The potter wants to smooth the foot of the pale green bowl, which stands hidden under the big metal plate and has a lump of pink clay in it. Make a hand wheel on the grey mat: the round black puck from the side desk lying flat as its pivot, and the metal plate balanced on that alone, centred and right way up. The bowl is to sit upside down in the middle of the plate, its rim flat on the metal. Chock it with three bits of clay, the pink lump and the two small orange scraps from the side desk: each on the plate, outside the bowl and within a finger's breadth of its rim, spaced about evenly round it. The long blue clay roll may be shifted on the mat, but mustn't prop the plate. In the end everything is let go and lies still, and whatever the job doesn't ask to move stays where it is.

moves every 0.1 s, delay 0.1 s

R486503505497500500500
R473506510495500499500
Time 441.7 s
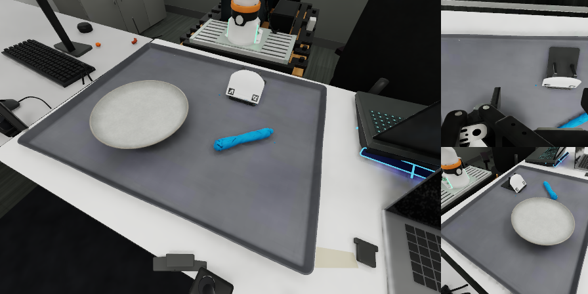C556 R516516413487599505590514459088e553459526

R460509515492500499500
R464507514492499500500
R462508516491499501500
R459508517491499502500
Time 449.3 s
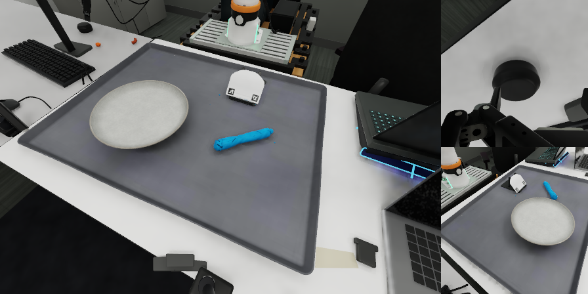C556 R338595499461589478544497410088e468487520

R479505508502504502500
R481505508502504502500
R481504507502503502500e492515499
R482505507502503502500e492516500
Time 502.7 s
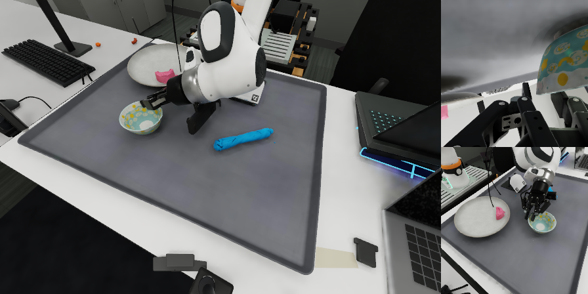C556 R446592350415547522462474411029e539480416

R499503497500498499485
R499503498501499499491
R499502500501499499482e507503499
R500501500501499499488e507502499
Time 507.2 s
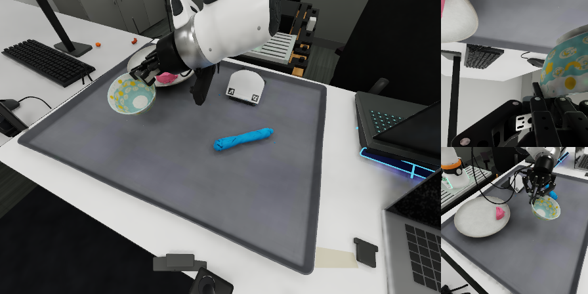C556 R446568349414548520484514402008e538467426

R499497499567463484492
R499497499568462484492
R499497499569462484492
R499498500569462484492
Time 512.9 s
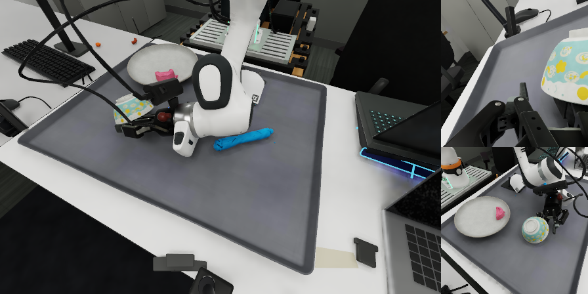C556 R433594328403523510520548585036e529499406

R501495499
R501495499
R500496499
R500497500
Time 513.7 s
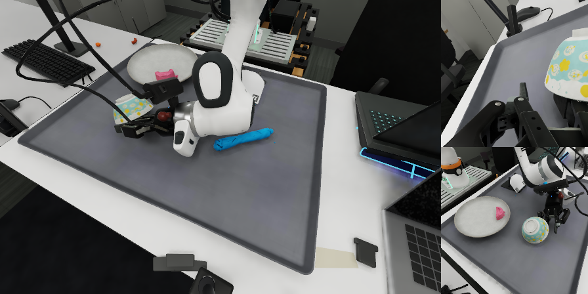C556 R434594327404525509521548585036e529499406

R517515480499501486500
R521510473499501490500
R523499473500501491500
R523491476501502492500
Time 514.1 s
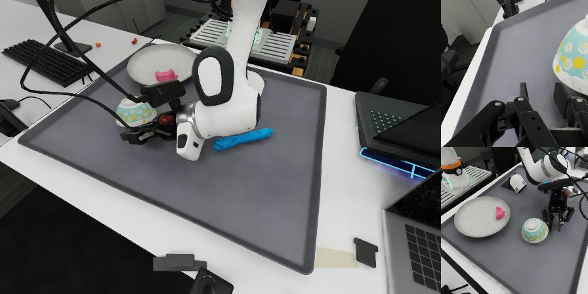C556 R439595321407535509526547584036e527498406

R516472490501504490500
R511456502500506487500
R504448516498508482506
R501447525497510477506
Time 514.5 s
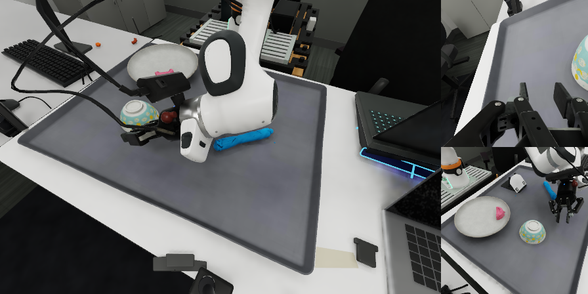C556 R444586316410541511531546583037e527494408

R498464533495512474518
R498482536494513474514
R497502536493513474523
R498515533492512475515
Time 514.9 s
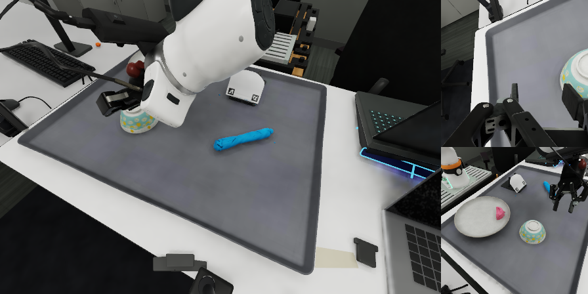C556 R442571324424562519553542574056e521479416

R497522528491512475525
R497523525490512475518
R497521523489512475517
R498519521488512476509
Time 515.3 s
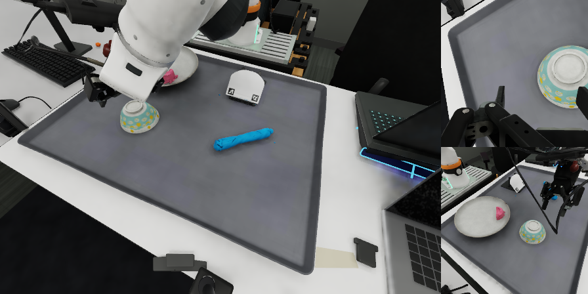C556 R439576333443579522571534562081e514474422

R498517519487512477508
R499516518487512477500
R500516517487512477500
R501516516486512478500
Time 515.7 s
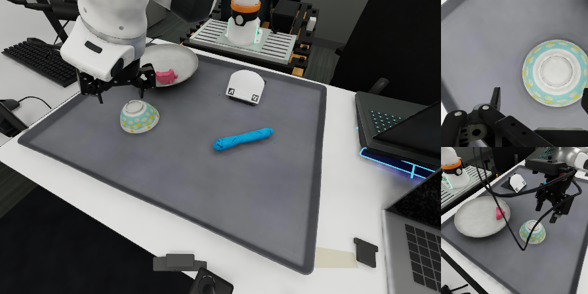C556 R438580338462590519583525549089e508471426

R502512511489508484500
R502511509490508485500
R504511507490507486500
R504510506490507486500
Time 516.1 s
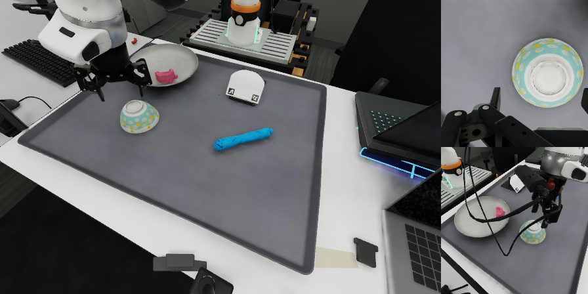C556 R437583342478597514591515538089e503469430

R502508505492505490500
R501507506493505490500
R502507505493505490500
R501508505492506489500
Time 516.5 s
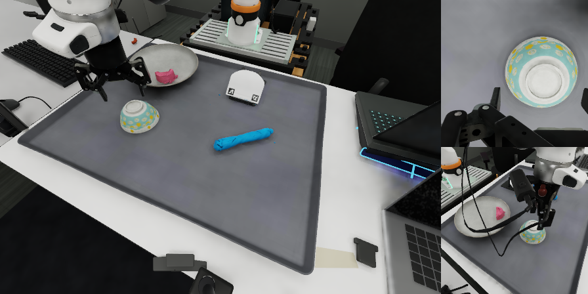C556 R437585344490599509595507531089e499469432

R499508506491507489500
R499506505493505492500
R499504503494503495500
R501503500496501497500
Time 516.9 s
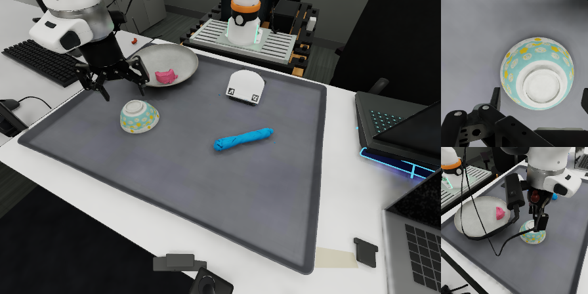C556 R436586346497600505597501525089e497469434

R503502498496500497500
R503502498497500498500
R502502499497500498500
R500502500497501499500
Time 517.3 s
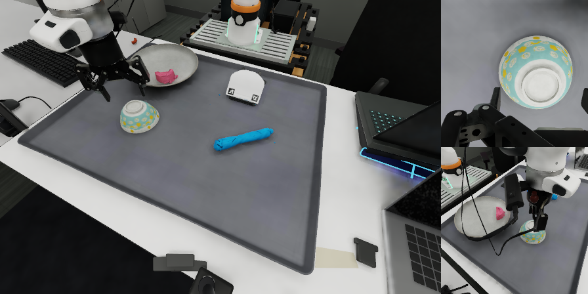C556 R437586345499600503597500525089e497468435

hold
hold
hold
hold
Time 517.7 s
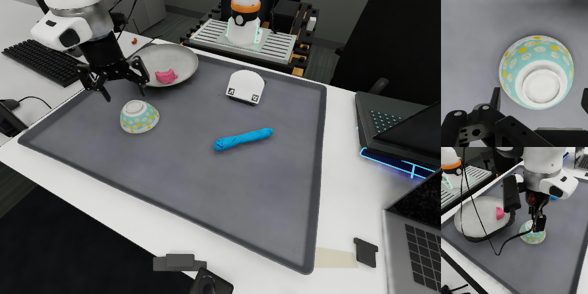C556 R437587346500600501597500524089e496468435

hold
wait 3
R503507498
R506514496
R506520496
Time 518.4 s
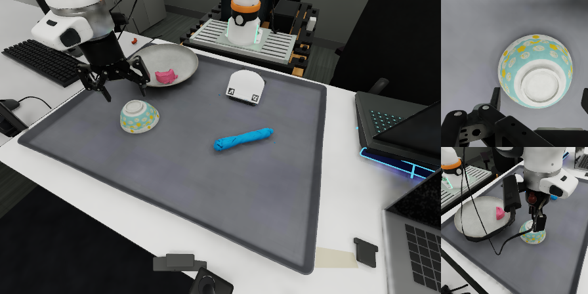C556 R438587345500600500597500525089e496468435

R504525496
R501521496
R499516495
R498510495501501500488
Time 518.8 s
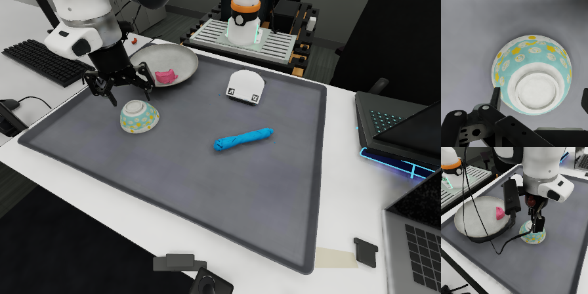C556 R439591346500600500597500525089e496469435

R498507495501501500488
R498505494501501500483
R498506494501501500492
R498505494501501500484
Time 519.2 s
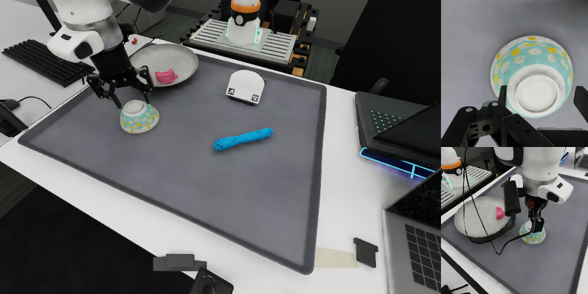C556 R439592346500600500597500525072e496469434

R498505495501501500492
R498503497501501500479
R499502499501501500484
R499502500501500500485
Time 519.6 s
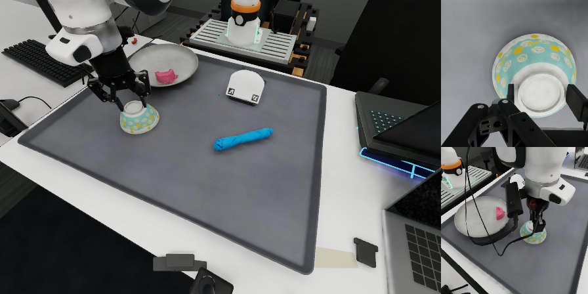C556 R439593344500600500597500525061e495470433

R500502501501500500485
R500502502
R500502503
R500502503
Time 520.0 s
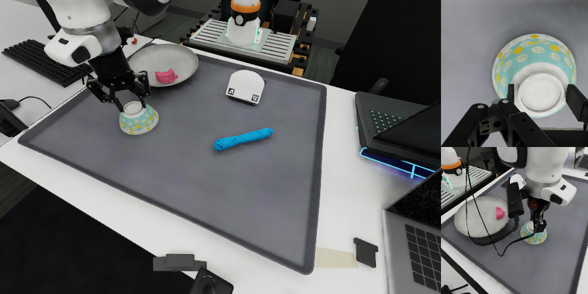C556 R439593344500600500597500525061e495471433

R500502503
R500502503
R500492503
R500482503
R500472503
R500463502
R501454500
R502449501
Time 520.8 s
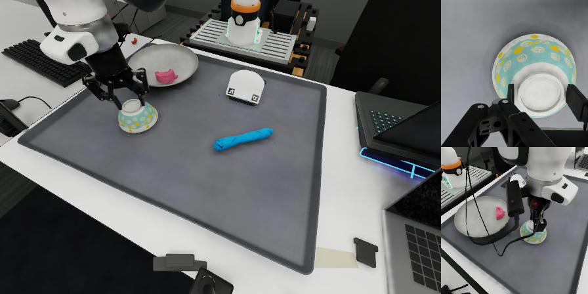C556 R438590344501600502597499525061e496470433

R502457502
R503468503
R503478504
R503484503
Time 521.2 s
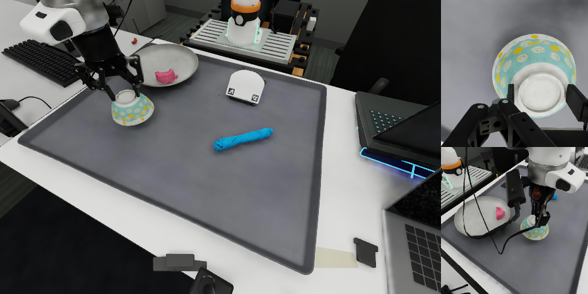C556 R438582344500600502597499525061e497468435

R503485503
R503485503
R503486503
R503489503
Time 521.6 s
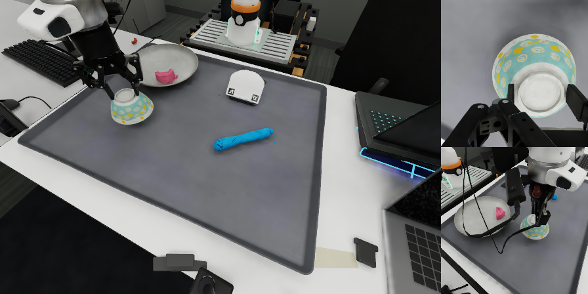C556 R438581344500600502597499525061e497467436

R504493504
R503498503
R502502502
R501503500
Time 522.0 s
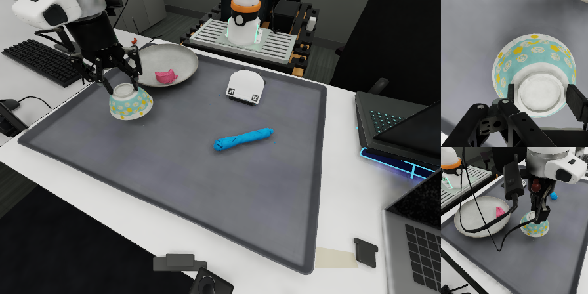C556 R439578345500600501597500524061e498465437

R500503499
R499501498
R499500497
R498500497
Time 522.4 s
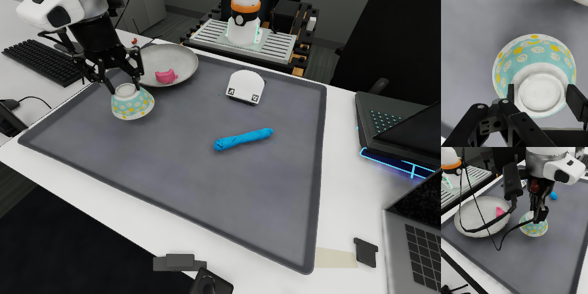C556 R439579345500600502597499525061e499465437

R498500497
R498500497
R498500497
R498500497
R498500498
R498501498
R499501499
hold
R501494512500501500490
R503487525501502500490
R505480538501503501490
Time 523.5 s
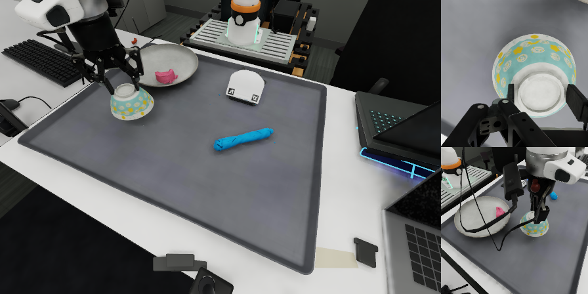C556 R439578345500600501597500524061e499464438

R506481537
R509480544501503501490
R511481548501503501490
R512482554501503500490
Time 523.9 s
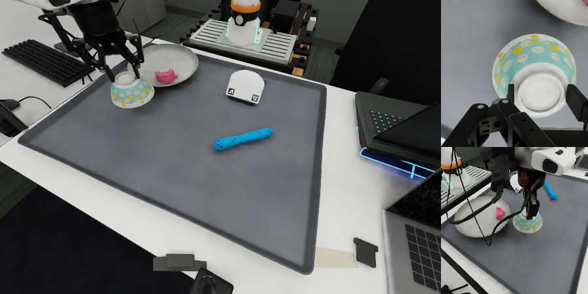C556 R440573354500600502598500522061e502459444

R510486544
R511488546501503501490
R511490548501503501490
R513491553501503501490
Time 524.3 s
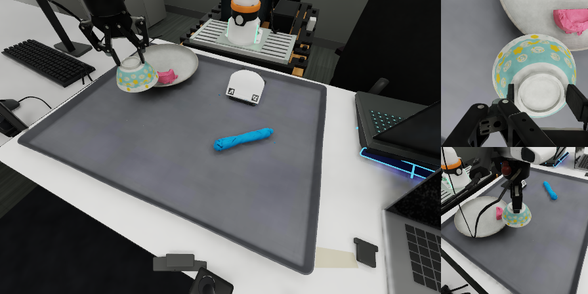C556 R442569364500600503598499520061e506454451

R510492544
R510492546500502501490
R510493548500502501490
R511494554500503501490
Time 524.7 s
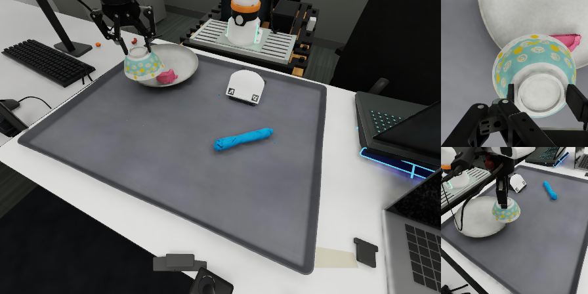C556 R444568375500600504598499517061e510450458

R509495544
R510497545500502502490
R511501547500502502490
R512504552501503502490
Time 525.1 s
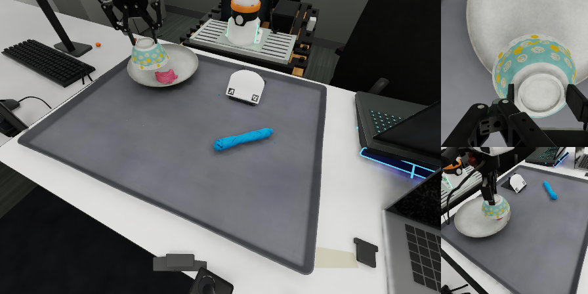C556 R447568387501600504599498515061e515447465

R509503543501502502490
R508509541501502503490
R506515537501502503490
R505516533501502503490
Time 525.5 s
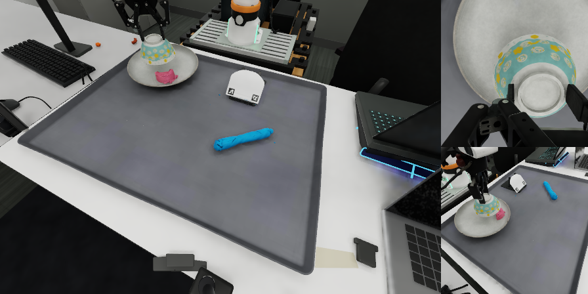C556 R450571398501600505599498511061e519445471

R503519526502501503490
R501519519501501503490
R499518514501501503490
R498513511
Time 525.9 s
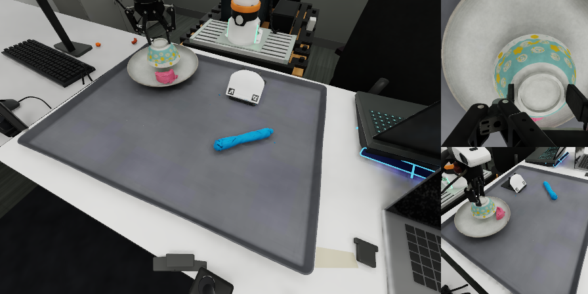C556 R452576403501600505599498511061e519445472

R496513508
R495513506
R494513506
R494514506
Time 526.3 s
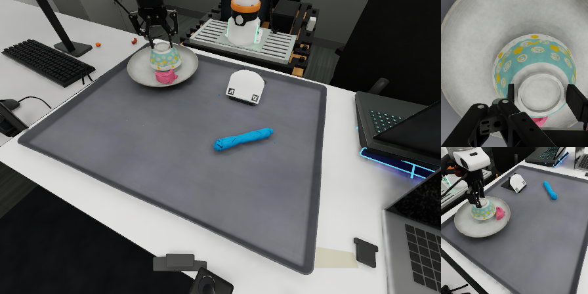C556 R452580404501600504599499511061e518445472

R494513506
R495513505
R495512505
R495509505
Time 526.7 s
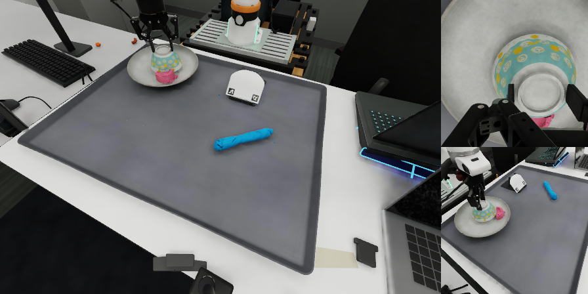C556 R452583404501600505599499510061e517445470

R495506505
R495504505
R495502505
R496502504
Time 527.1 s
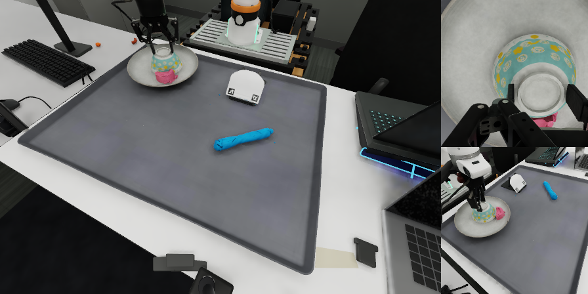C556 R452584405500600505599499511061e516446469

R498501502
hold
hold
hold
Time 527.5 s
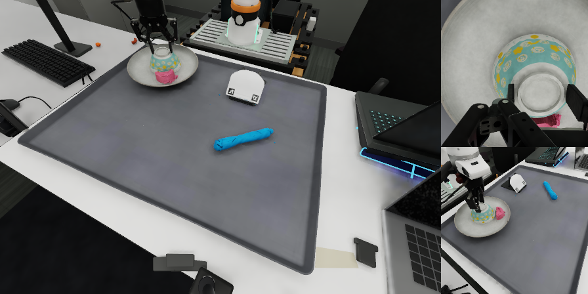C556 R451585406499600506600501510061e516446469

hold
R501500499500500500528
R501500499500500500528
R501500499500500500527
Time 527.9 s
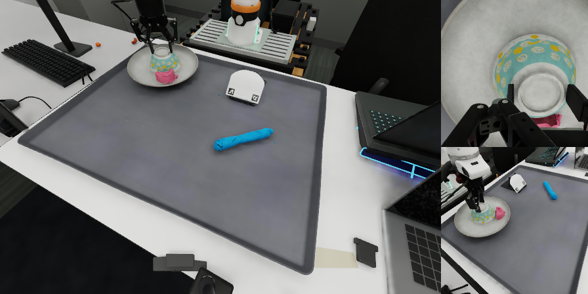C556 R451585406499600506600501510066e516446469

R501501500500500500518
R501501500500500500509
hold
hold
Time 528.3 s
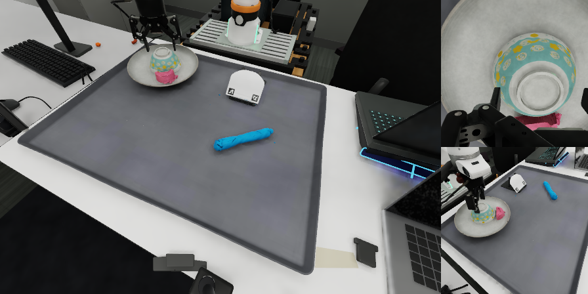C556 R451585406499600506600501510089e516445470

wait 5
R499485501
R497471501
R489464511500503501500
R482461522500506501500
R482467525500506501500
R480477533499507500500
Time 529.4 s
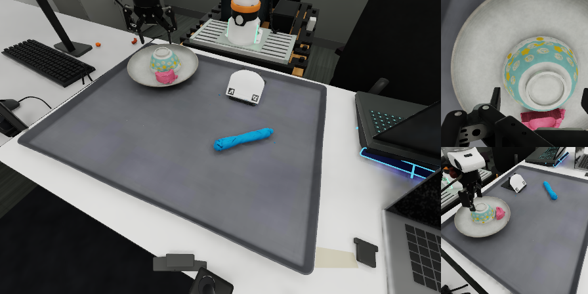C556 R446577408497600505600503506089e518445473

R478485537499508500500
R476491543499509500500
R482494536499506499500
R483497536498505500491
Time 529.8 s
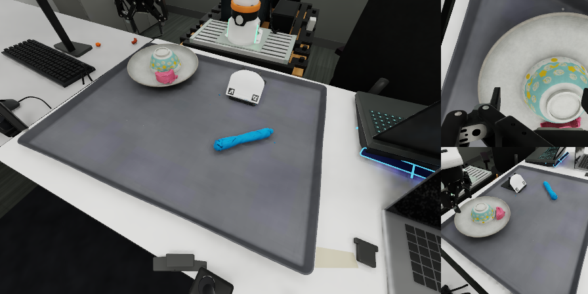C556 R439575417496600504600504497089e519444477

R482500536498504500491
R479502540497504500493
R483501533498503500500
R483505533497502500488
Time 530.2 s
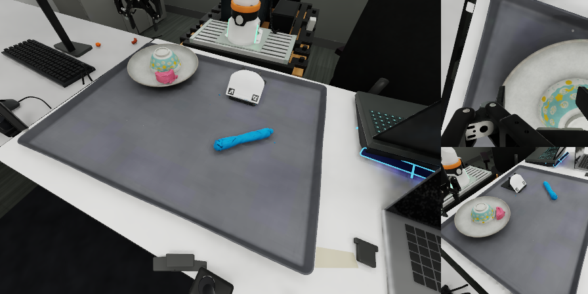C556 R433576427496600503599504489080e518444479

R483508533497502500488
R481513537497502500491
R484512530497502500500
R482514531497502499488
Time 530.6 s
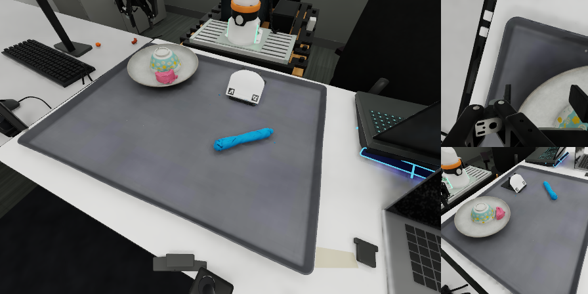C556 R428578437495600502599505485067e517444480

R481516530497502499488
R478519534497502499491
R482516528497502499500
R479517528498502499489
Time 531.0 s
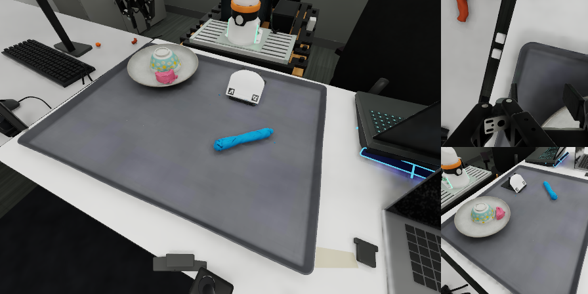C556 R423583448495600500598505481055e513445479

R476517528497502499489
R472519532497502499489
R475515526
R472517527
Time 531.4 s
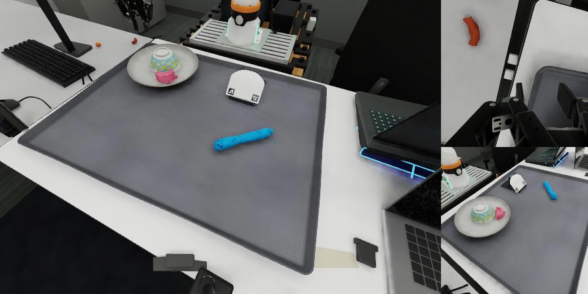C556 R419588456496600498597504477044e509446477

R469519526498500498500
R467520527
R470518524498500498500
R472517521
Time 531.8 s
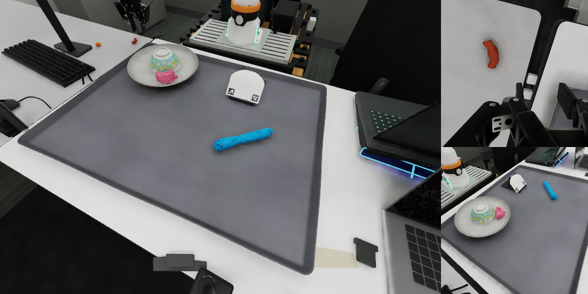C556 R411593465497600498597503475044e501449473

R475515516
R477513512498499499500
R480512509497499499500
R483510506497499499500
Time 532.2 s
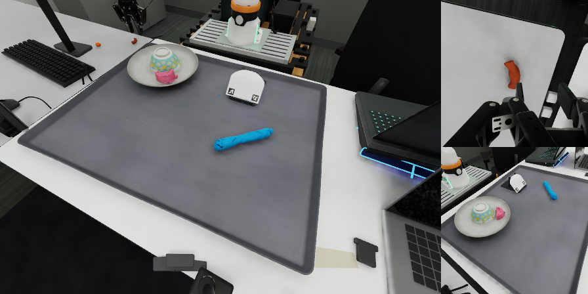C556 R407596470497600498597502474044e495452471

R485509504497499498500
R487507502497499498500
R488506501496499498500
R489506500496499498500
